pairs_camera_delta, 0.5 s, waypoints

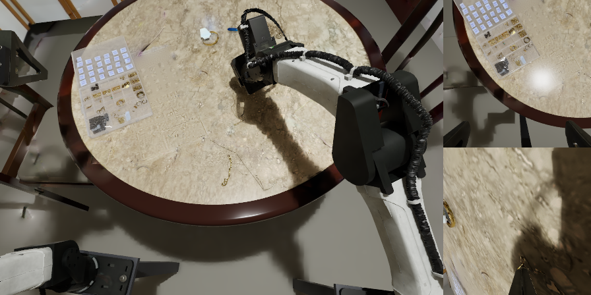R 60 -214 696, -21 -16 96, 47 85 25, 1. L -321 -115 352, 11 -3 99, 99 6 -11, 94. Camera 549, -6 -45 -89

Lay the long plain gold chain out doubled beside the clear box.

R: position x=+0 y=-1 z=-1 rotation rx=-0.2 ry=-0.3 rz=+0.2 grip=+12 | L: position x=+54 y=+18 z=+30 rotation rx=-5.1 ry=-0.2 rz=-5.2 grip=-9
